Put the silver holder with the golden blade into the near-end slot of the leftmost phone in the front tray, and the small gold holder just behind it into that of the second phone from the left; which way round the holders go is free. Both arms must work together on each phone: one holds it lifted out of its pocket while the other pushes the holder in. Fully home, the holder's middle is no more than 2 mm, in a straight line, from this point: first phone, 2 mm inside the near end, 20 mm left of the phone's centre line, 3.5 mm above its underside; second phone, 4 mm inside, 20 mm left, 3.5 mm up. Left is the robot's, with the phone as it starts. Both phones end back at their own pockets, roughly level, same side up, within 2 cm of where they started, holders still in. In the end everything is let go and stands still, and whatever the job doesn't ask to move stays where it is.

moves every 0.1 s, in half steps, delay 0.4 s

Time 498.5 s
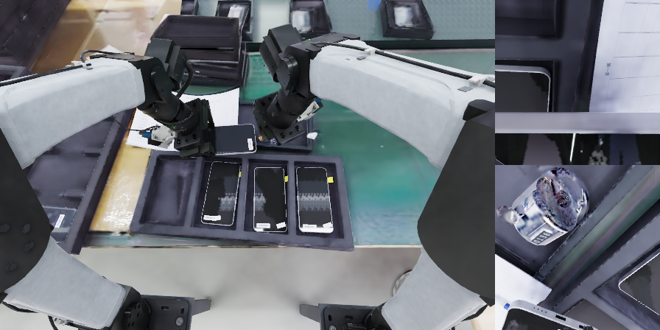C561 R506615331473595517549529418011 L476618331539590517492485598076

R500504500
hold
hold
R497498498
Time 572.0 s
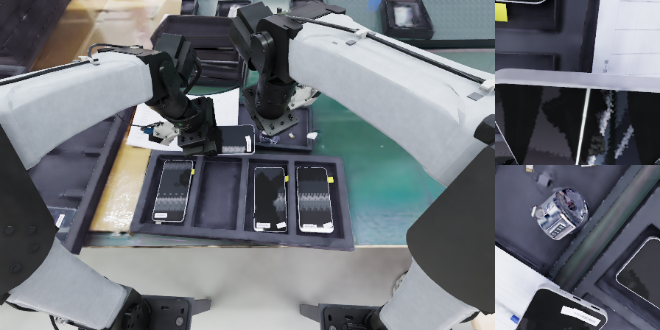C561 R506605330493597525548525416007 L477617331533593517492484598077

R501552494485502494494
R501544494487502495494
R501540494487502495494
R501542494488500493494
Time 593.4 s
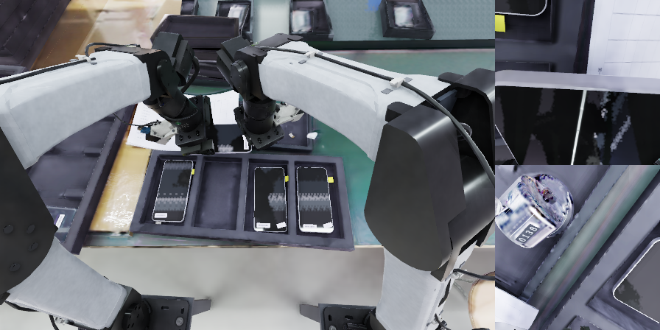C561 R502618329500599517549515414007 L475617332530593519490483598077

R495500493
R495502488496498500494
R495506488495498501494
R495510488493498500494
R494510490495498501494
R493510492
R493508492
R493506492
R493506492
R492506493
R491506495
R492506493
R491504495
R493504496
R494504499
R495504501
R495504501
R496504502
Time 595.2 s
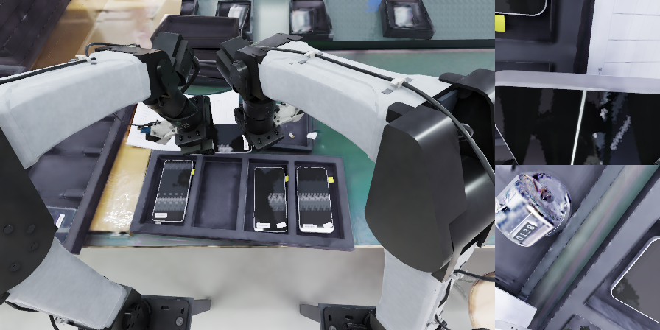C561 R502618329500599516549514414007 L475617332530593519490483598077

R496504502
R496504502
R497504501
R498504499
R498504499
R500504500
hold
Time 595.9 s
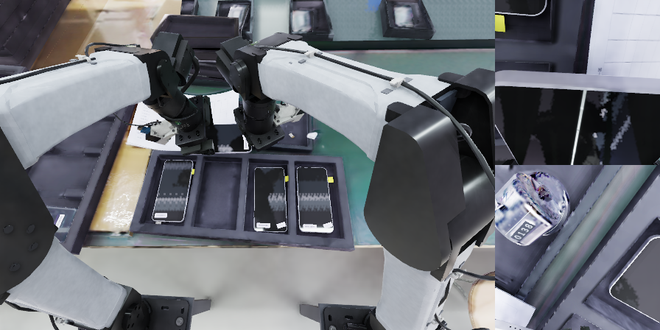C561 R502618328500599516549514414007 L475617332530593519490483598077

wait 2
R495500501502500501494
R489498503502498504494 L500500500
R488498505
R484496507506498506494
R481494512508498507494
R480492514509498508494
R482492515509498508494 L504502498
R481492517509498508494 L505502496
R480490518511498509494 L507504492
R479490520511498509494 L508504491
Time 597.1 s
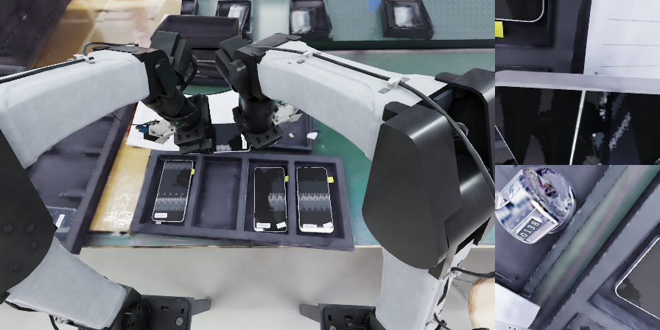C561 R501618330498599517549515414007 L474617333529594520489483598077

R478488522513498510494 L510504490
R500500500500500500494 L500500500500500500490
R500500500 L500500500
hold
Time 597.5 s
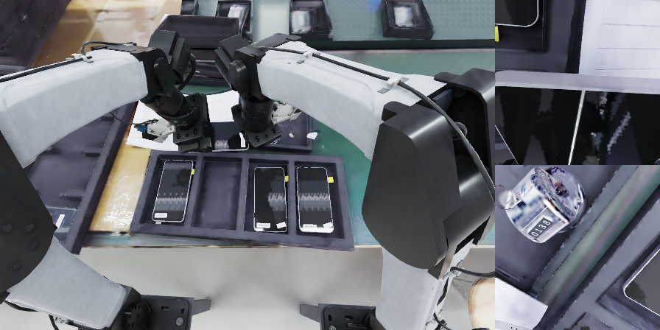C561 R500618331497598519549518415007 L473616334528594521488482598077

hold
hold
hold
R498500499500516504494
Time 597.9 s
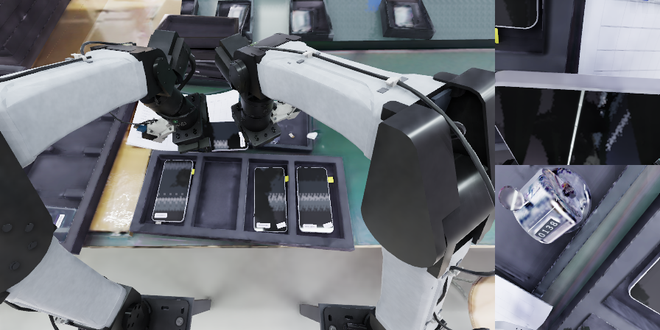C561 R500618332497598519549518415007 L473616334528594521488482598077

R498500496499532506494
R497500494497546510494
R497500494498554511494
R495500493497558512494
R494500490496560511494
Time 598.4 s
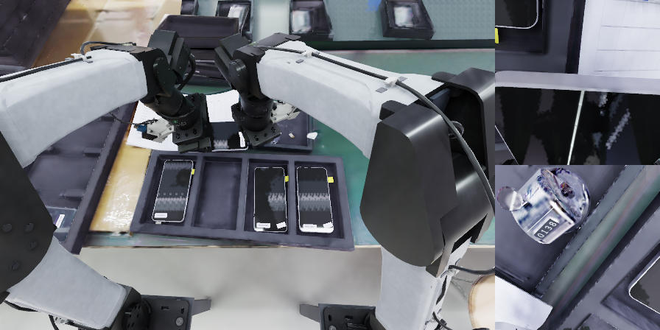C561 R500618332497598519545518412007 L473616334528594521488482598077

R491500488497542510494
R489500487496526507494
R486500485496512507494
R485500482494506506494
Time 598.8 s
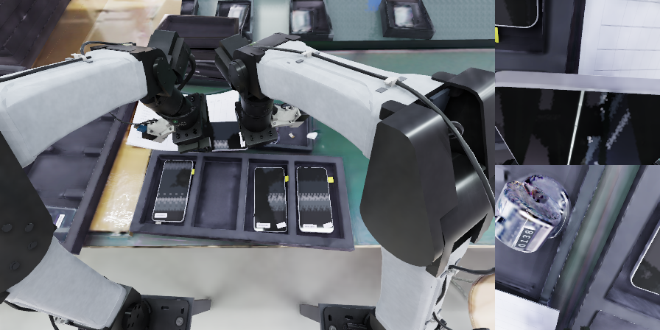C561 R500618331497598518520518404007 L473616334529594521488482598077

R482500480494502506494
R480502479493500508494
R478502478492498509494
R476500474492496509494
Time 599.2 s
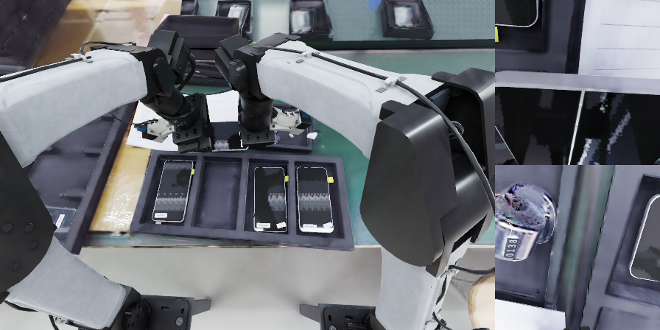C561 R500618331497598517509517402007 L473616334529593521489482598077

R474500473491496511494
R470500471490496513494
R469500470489496515494
R500500500500500500494
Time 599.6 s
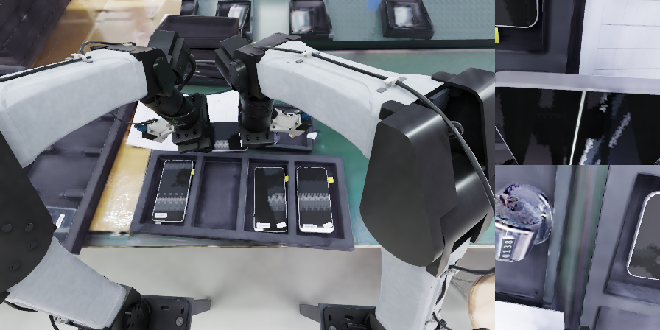C561 R500619330496599516508516402007 L473617334529594520489482598077

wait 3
R495500497499500502494
R491498495498500503494
R490498494497498505494
R486498492496498507494
R483498490495498509494
R482498487494498510494
R479498485494496510494
R475496483493496512494
R473496482493496512494
R470496480492494514494
R466496478491494516494
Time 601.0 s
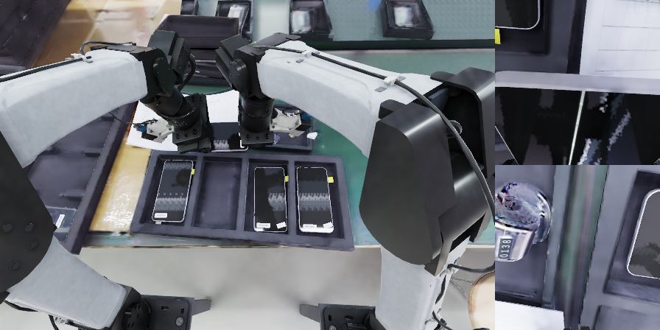C561 R500619331495599516507516402007 L473617334528594521489482598077

R465496477490494517494
R461496475490494517494
R458496473489492519494
R456496472489492519494
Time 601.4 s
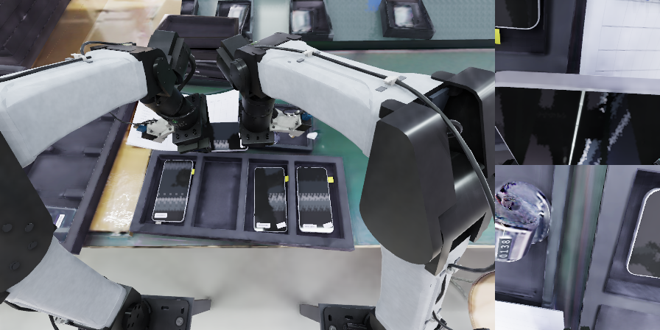C561 R500619331495599515507515401007 L473617334528594521489482598077

R500500500500500500494
hold
hold
hold
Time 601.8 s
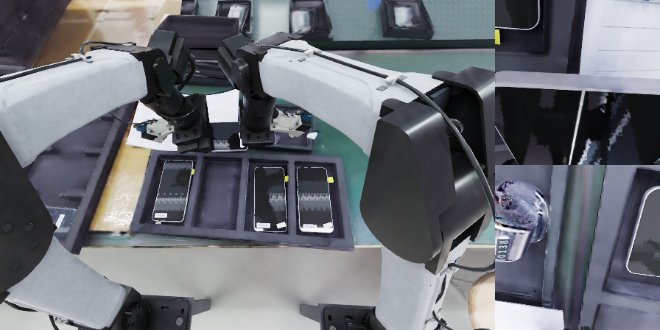C561 R500619330493599514507515401007 L473617334528594521489482598077

R498500496
R493500496498498503494
R490500494
R487500495497498505494
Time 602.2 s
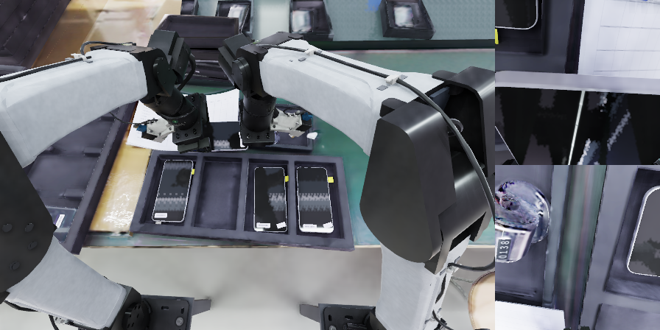C561 R500619331493599514506515401007 L473617334528594521488482598077

R483500493498498508494
R481500493497498510494
R477500491496496511494
R474500489495496513494
R470498487494496515494
R469498486493496517494
R465498484493494517494
R463498483492494518494
R460498481492494518494
R456496479491492520494
R456496477491492520494
R454494476490492522494 L504498500
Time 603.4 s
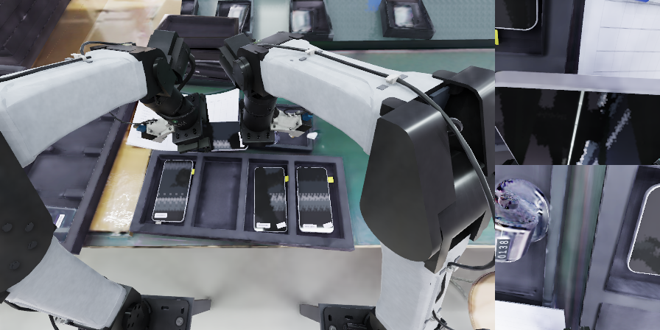C561 R500619331492599514506514401007 L472617334528594521488482598077

R500500500500500500494 L504498500
L504498500
L504498500
L504498500
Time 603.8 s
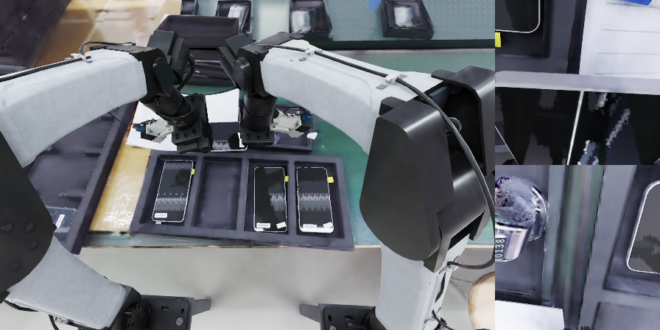C561 R499619331491599513506514401007 L472617334528594521488482598077

R501500503 L504498500
R506500506501502498494 L504498500
R509498508504502498494 L504500500
R513498510
R516498512505504496494
R518498513505504496494
R516498512505504496494
R515498511505504496494
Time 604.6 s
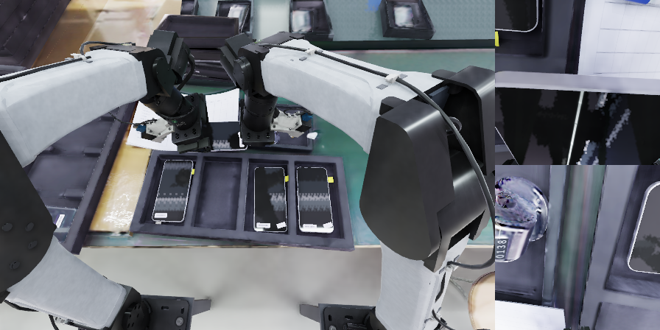C561 R500619331491599513506514401007 L472617334528594521488482598077

R513498510
R513498510
R513498510
R513498510
R511498509
R508498507
R505498503 L497502498
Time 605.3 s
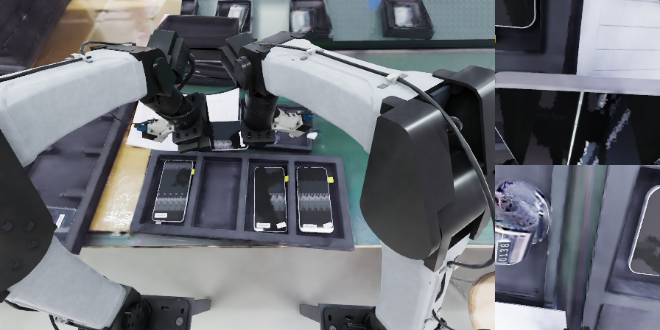C561 R500619331492599514505514401007 L473616334529593521488482598077

R503498502 L494500499
L494500499
L494502499
L494502499
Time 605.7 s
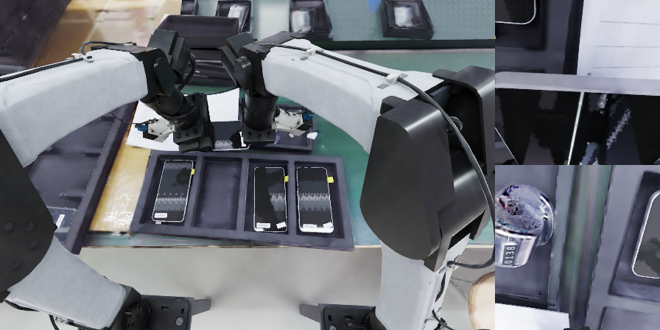C561 R501619332493599515505515401007 L473616334529593521488482598077

L494502499
L494502499
L496502500
L496500500
L495500501
L495500501
L495500501
L496500502
L495500501
L495500501
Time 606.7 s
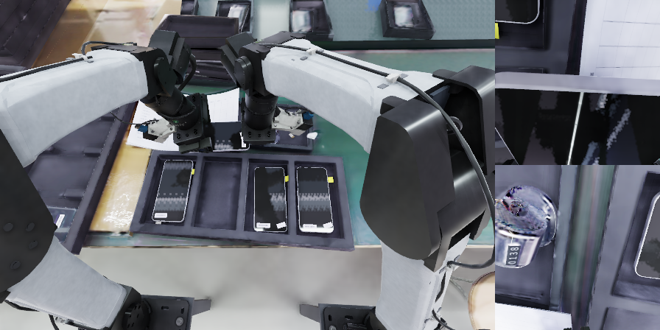C561 R501619332493599516505516401007 L474616334529593520489482598077

L495500501
L496500502
R504478500501490498494
R506458501503480495494
R507444508510468494494
R505438519516460496494
R510442515518456492494
R510442515520452493494
R508444514520454493494
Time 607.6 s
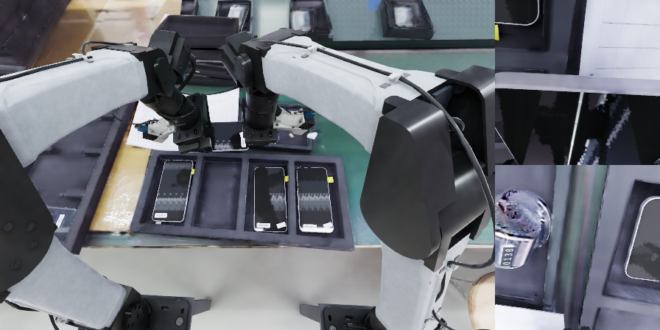C561 R501617331494599514511515402007 L473616334529593520489482598077

R507450511518456492494
R502462504514464492494
R497470501513470494494
R490476497509480496494
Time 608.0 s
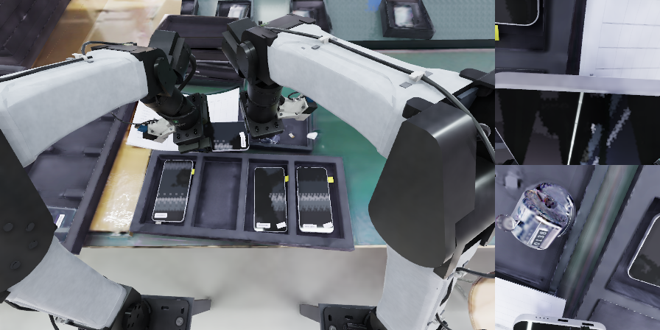C561 R503611332494598519531520407007 L473616334529594520489482598077

R485480494508486498494
R487484495505490499494
R487486495505492499494
R489484496505492499494
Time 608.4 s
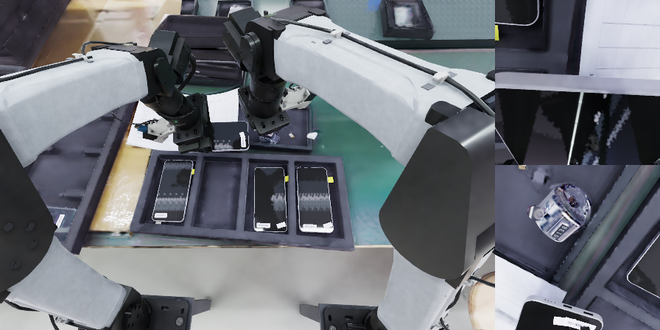C561 R503608333494597523543523413007 L473616334529594520489482598077

R490484497505492499494
R490484497504492500494
R490486497504492500494
R492486498504494500494
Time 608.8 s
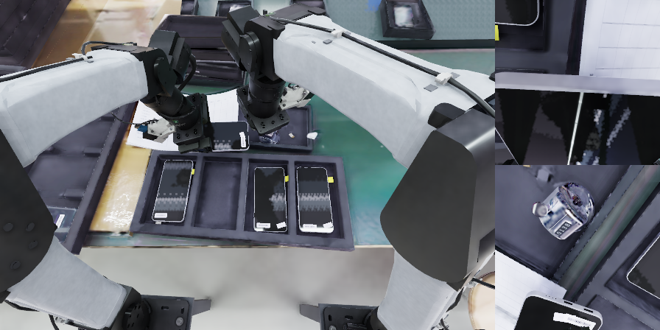C561 R503608332494597523544523413007 L473616334529594520489482598077

R496488500
R497492501
hold
hold
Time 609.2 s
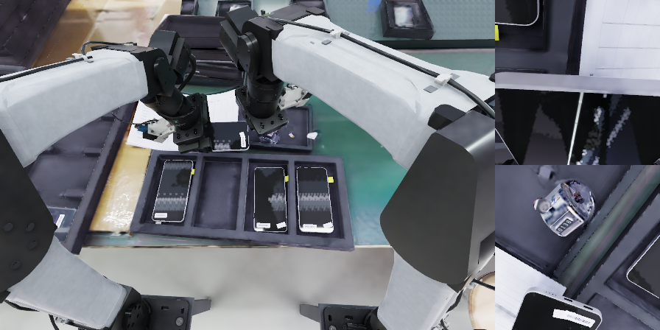C561 R502607332494597524547524415007 L473616334529593520489482598077

hold
R506520506497502498494
R511538509493502496494
R513544510491502495494
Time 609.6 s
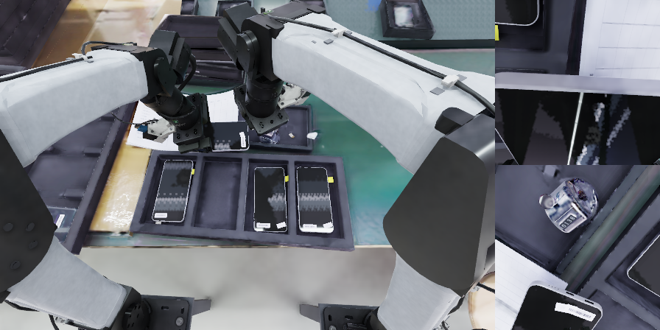C561 R502606332494597525548525416007 L473616334529593520489482598077

R513558510488502493494
R510568506486502492494
R510570506484502491494
R510562506486502492494
R510556506488502493494
R509550505490504494494
R505548503490504494494
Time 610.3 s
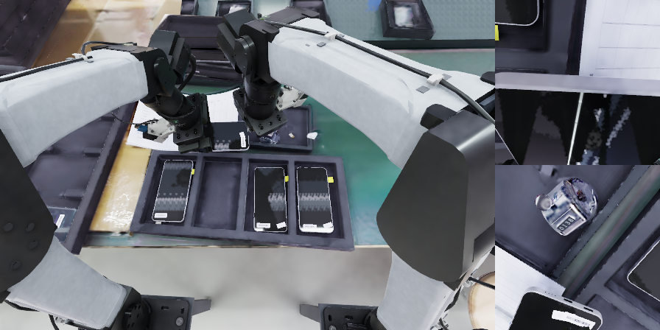C561 R502610332495597522549522415007 L473616334529593520489482598077

R503550502490504494494
R502546501491504495494
R503540502492504498494
R505534503492504498494
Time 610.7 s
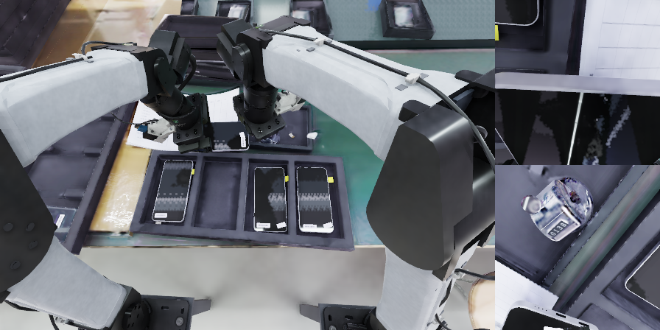C561 R502613332497598520549519415007 L473616334529593521489482598077

R506534501493504496494
R506534501492504498494
R506534501492504498494
R506534501492504498494
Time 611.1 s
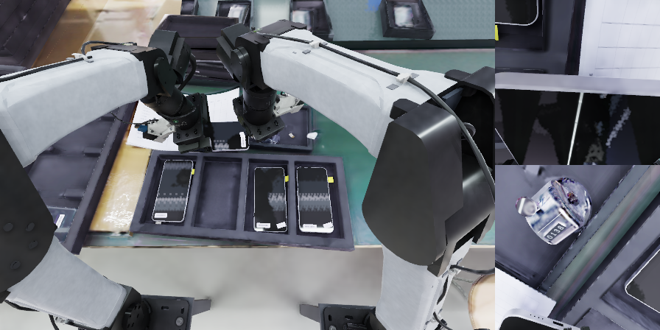C561 R502614332497598519550518415007 L473616334529593521489482598077

R503532499492504498494
R501522498494504499494
R501508498
hold
hold
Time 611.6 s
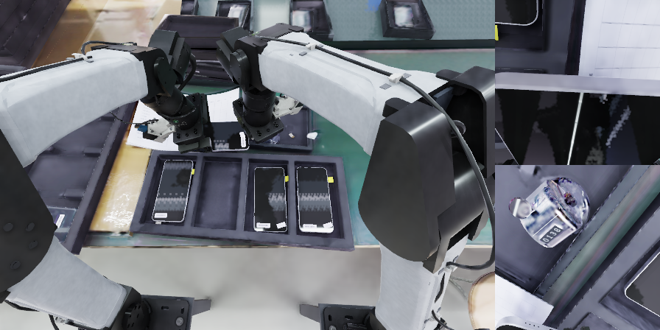C561 R502617332499599517550515415007 L473616334529593521489482598077

hold
R499500497
R500502496498498499494
R499502495
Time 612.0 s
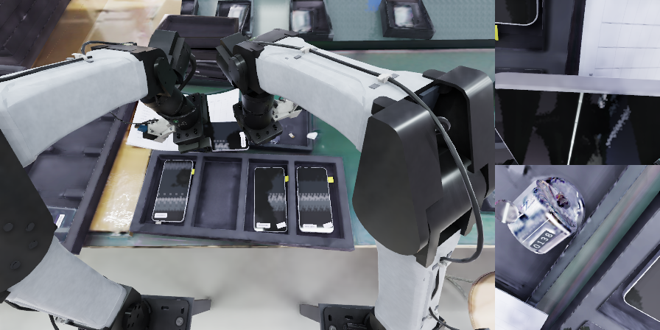C561 R502619332500599516549514414007 L473616334529593521489482598077

R496502495
R496502495
R498502496
R498502496
R498502496
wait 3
R497498498
R495498497
R493498496500496500494
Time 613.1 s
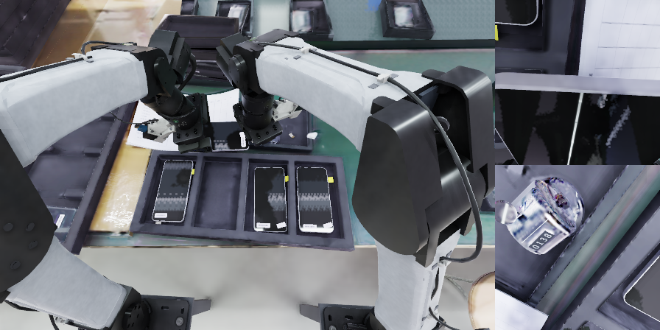C561 R502619332500599515548514414007 L473616334529593521489482598077

R491498495
R490498494
R487498495
R485498494
R485498494502496501494
R488498493
R489498491
R490498490500496500494
R490498490
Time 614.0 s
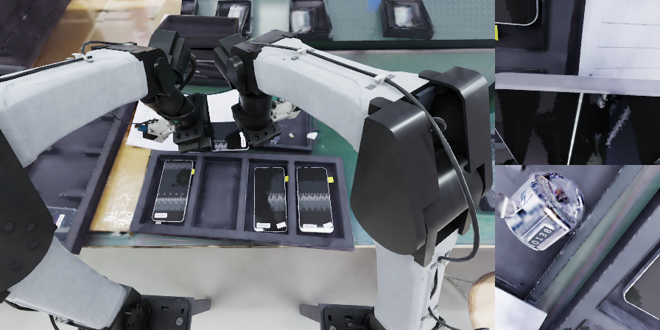C561 R501619331500599515549513414007 L473616334529593521489482598077

R490498490
R488498489500496500494
R488498489
R500500500500500500494
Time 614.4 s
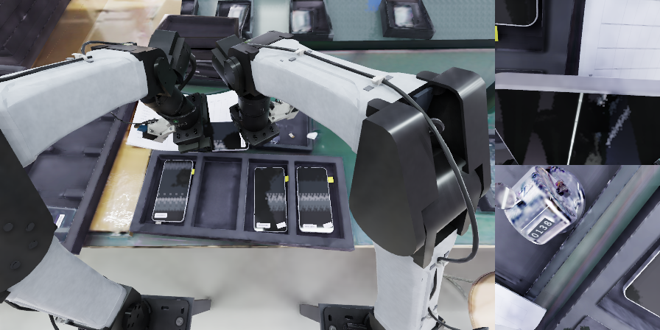C561 R500619331500599515550513414007 L473616334528594521489482598077

hold
hold
hold
R498494499
R497488498502500504494
R493484500503500506494
R494484499
R492482498501500505494
R492480498503500506494
R490478497502498508494
R490476497502498508494
R492472498505500507494
R492470498505500507494
R492468498505500507494
R492466498505500507494
R491464499507500508494
R490462501508500509494
R491460499508500509494
R491458499508498509494
R491456499508498509494
R491454499508500509494
R491452499508500509494
R491450499510498510494
R490448501510500510494
R491446499510500510494
R500500500500500500494
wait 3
R495498501
R492498507502500504494
R487496511505500507494
R486496513507500508494 L501500498
R484496516507500508494
R484496516507500508494 L503502495
R483496518509500508494 L504502493
R481494521511500509494 L504502493
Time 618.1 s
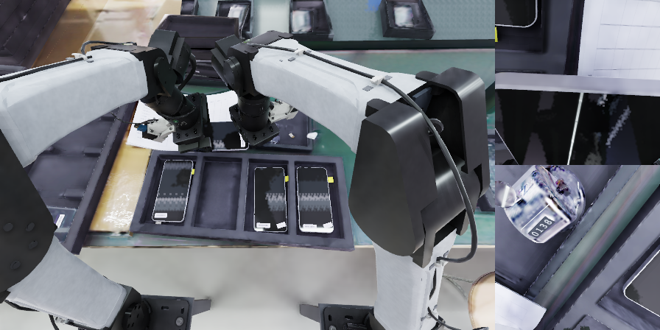C561 R500619332499599516550514415007 L473616334528593522488481597077

R480492523511500509494 L507502492
R500500500500500500494 L500500500500500500490
R500500500
hold
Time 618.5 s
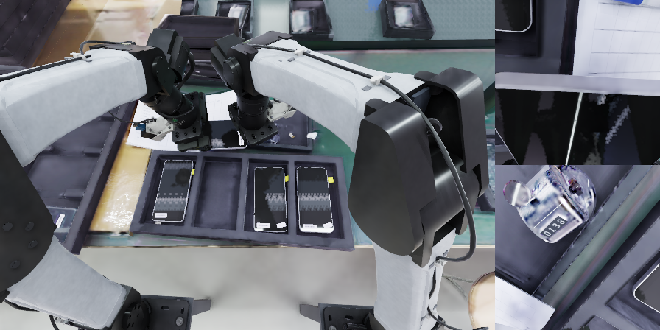C561 R499619333498598518550517415007 L472616335527594523487480597077

hold
hold
R497500501500516504494
R497500498499532506494
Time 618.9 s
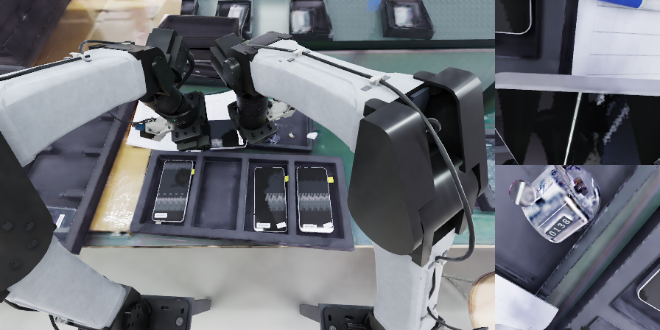C561 R499619333498598518550517415007 L472616335527594522487480597077

R496500495498546508494
R496500495497552510494
R494500494498556511494
R491500495498558511494
R490502494498542508494
